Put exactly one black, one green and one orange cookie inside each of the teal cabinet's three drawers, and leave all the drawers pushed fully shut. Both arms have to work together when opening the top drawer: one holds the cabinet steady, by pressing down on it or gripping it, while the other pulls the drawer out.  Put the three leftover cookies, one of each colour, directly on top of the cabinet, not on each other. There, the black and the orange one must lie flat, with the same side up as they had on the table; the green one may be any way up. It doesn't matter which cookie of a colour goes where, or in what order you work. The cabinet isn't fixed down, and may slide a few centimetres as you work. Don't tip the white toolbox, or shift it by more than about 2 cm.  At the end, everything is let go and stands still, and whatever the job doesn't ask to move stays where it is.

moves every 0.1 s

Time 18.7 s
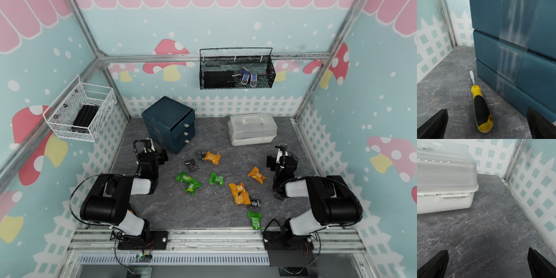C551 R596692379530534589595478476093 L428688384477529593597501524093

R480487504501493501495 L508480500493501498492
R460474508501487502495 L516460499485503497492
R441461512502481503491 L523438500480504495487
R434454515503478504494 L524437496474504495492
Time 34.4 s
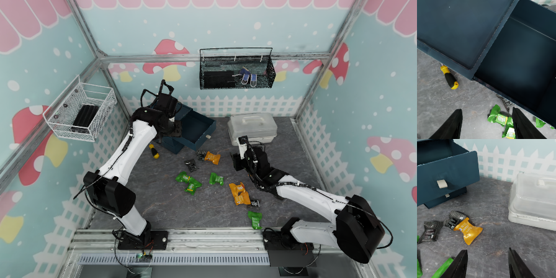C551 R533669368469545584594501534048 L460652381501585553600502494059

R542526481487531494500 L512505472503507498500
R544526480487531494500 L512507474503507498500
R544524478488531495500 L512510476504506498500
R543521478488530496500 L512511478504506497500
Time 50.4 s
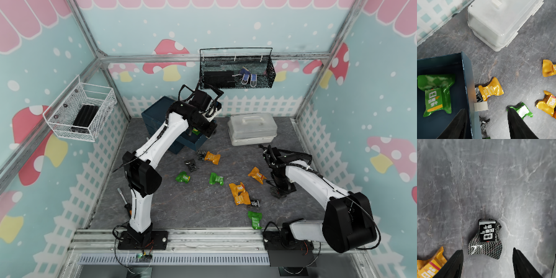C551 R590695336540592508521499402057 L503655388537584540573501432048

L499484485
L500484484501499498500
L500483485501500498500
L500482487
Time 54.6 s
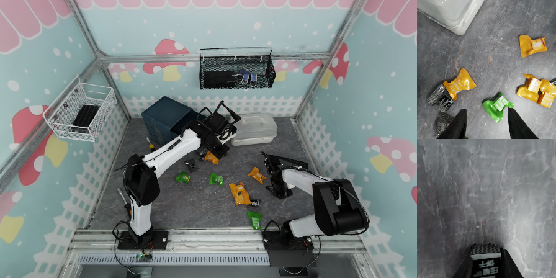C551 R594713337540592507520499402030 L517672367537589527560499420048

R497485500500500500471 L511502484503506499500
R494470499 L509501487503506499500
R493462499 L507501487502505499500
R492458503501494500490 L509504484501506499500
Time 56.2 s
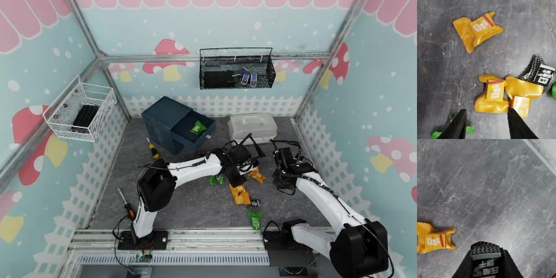C551 R590689344531588536579498438030 L537694343539591514534500406048

R494485516505470498490 L503512492499504502500
R493484517506470498490 L498505498
R492484518506470499490 L497502499
R491483518507469499490 L496502499
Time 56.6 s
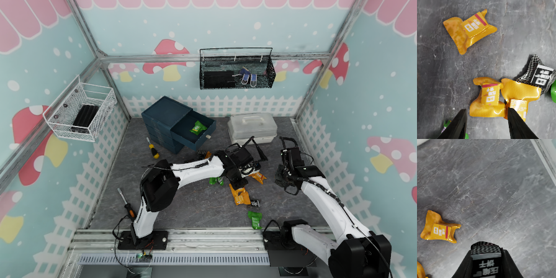C551 R589685346521587544592497460030 L538696342538591513532500405048

R490483518507469500490 L496503499
R490481519508468500490 L496503498
R488479520509468501490 L496503499
R488476521510468501490 L497502499
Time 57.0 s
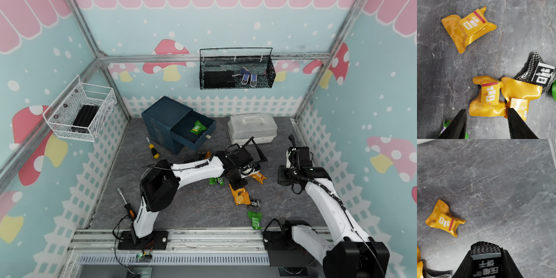C551 R589684348509587548599498486030 L538696341538592513531500405048

R487472522511468502490 L498500500
R487470524512467502490
R487471524512467502490
R486473522511467502490
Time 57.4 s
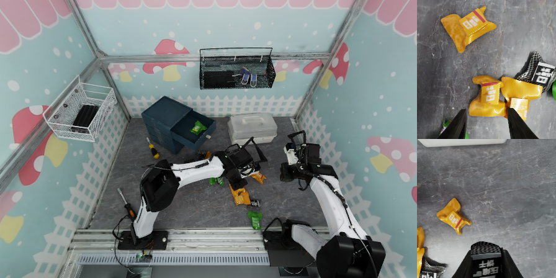C551 R588680352494585552599500512030 L538696341538592513531500405048

R486473520511467503490
R486473518510468503490
R487476515509471503490
R486478512509474503490
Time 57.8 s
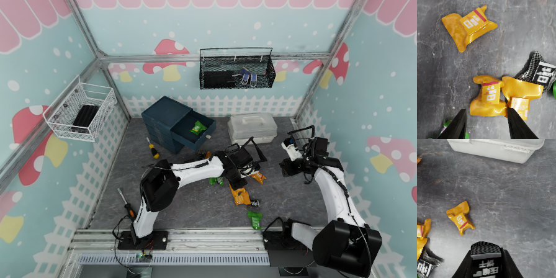C551 R587676356479583552593500537030 L537697342537592512531500405048

R487480510508477503490
R488480509508478504490
R489480510507479504490
R490482508507483504490
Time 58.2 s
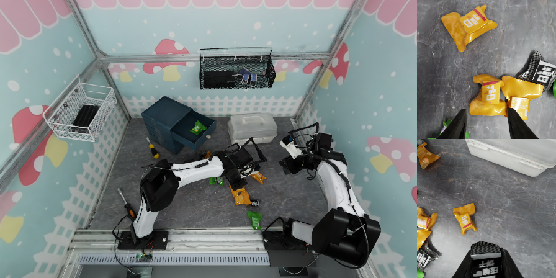C551 R586673357469581549585501553030 L537697341537592512531500405048

R490484506506488504490
R491487504505492503490
R493487504505495503490
R494488505505496503490
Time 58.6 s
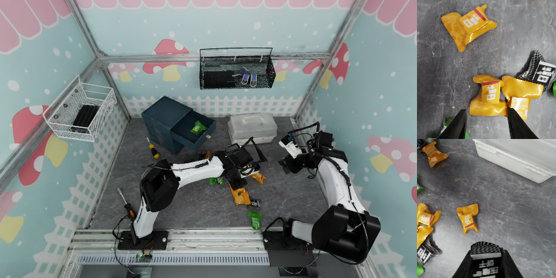C551 R585672357465580548581500559030 L537697341537592512531500405048

R495488506505497503490
R496490505504498503490
R498493504503499502490
R499497502
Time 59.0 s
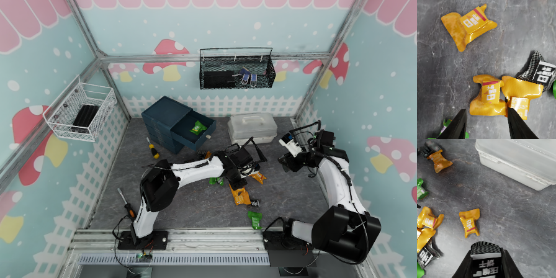C551 R584670358462578550580500561030 L537697341537592512531500405048

hold
hold
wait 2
L503510500500502503500
L505521500499504505500
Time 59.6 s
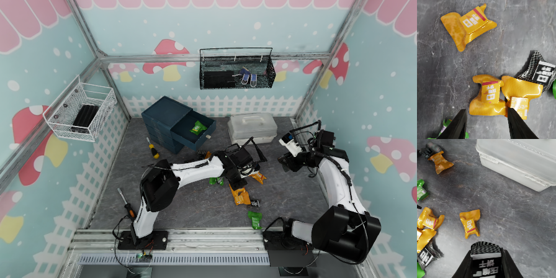C551 R583670358461577550579501561030 L537697341537592512531500405048

L507530501498506507500
L510537501498506508500
L509534500499505506500
L509528500500504503500
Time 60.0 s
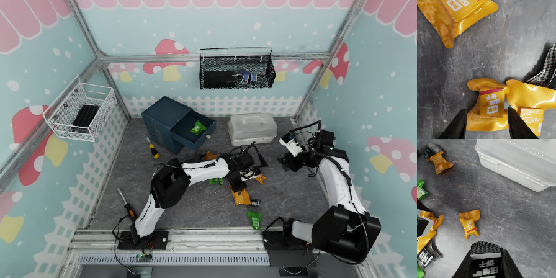C551 R583669359461577550579500561030 L538707342530595508527499404048

L509523501501503501500
L510523503
L509520502
L506516501
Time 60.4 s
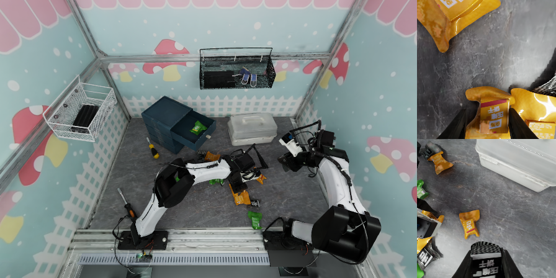C551 R583669359461577550579500561030 L539711343531595508526500404048

L505512499
L504510499
L503510499
L503510499
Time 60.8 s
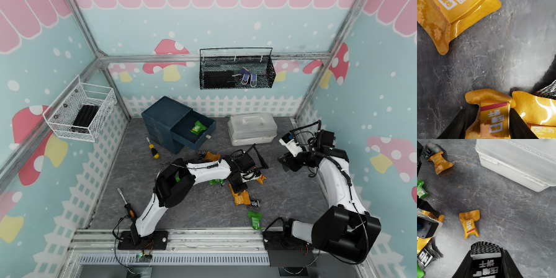C551 R583669359461577550579500561030 L540712343531595508526500403048

L502509498500501501494
L502506498500501501494
L502501499
hold
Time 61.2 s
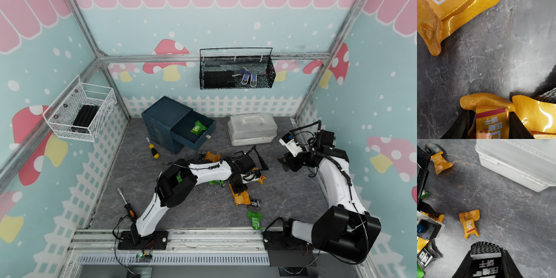C551 R584669359461577550579500561030 L540714342530595508525500403043

hold
hold
L500500500500500500460
L500500500500500500460
L500500500500500500471
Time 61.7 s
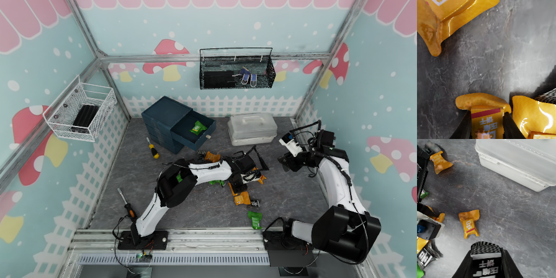C551 R584670359462577550580500561030 L540714342530595508525500403031

L500500500500500500471
L500500500500500500471
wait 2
L498487500
L496474499
L495460499
L494447499
